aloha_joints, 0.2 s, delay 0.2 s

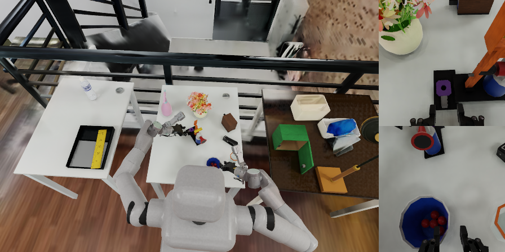R joints -18 51 -11 -130 66 44 -12, 346 -155 78, 55 47 -69, 43 -87 -26, 30. L joints -46 32 47 -64 -25 28 -44, 586 92 52, 40 -66 -64, -85 -52 0, 31. Camera -130 26 1279, 52 3 -85, 5 -100 0
[-0.809, 0.555, 0.823, -1.119, -0.434, 0.490, -0.775, 0.45, -0.322, 0.892, -0.188, -2.269, 1.150, 0.759, -0.216, 0.43]

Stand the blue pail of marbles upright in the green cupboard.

[-0.809, 0.555, 0.823, -1.119, -0.434, 0.490, -0.775, 0.43, -0.235, 0.762, -0.307, -2.199, 1.098, 0.754, -0.307, 0.40]
